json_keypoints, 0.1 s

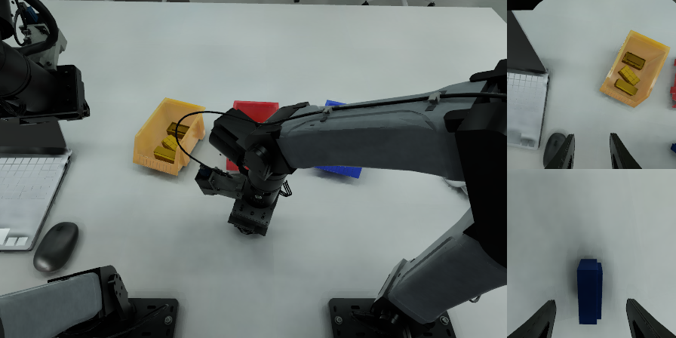R 183 5 49, 3 17 -99, 95 -30 -2, 68. L 271 291 240, 49 7 -87, 14 -99 -1, 36. Camera -77 1 567, 58 0 -81, 0 -100 0
{"right": {"points": [178.6, -14.9, 166.9, 140.9, 18.3, 49.5, 224.4, -8.2, 47.8]}, "left": {"points": [211.5, 282.3, 344.3, 274.5, 263.5, 240.1, 266.8, 318.8, 240.4]}}

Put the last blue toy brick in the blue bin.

{"right": {"points": [175.9, -12.8, 163.8, 138.9, 19.6, 45.7, 223.4, -7.4, 45.2]}, "left": {"points": [211.3, 282.2, 344.3, 274.2, 263.2, 240.0, 266.5, 318.7, 240.3]}}
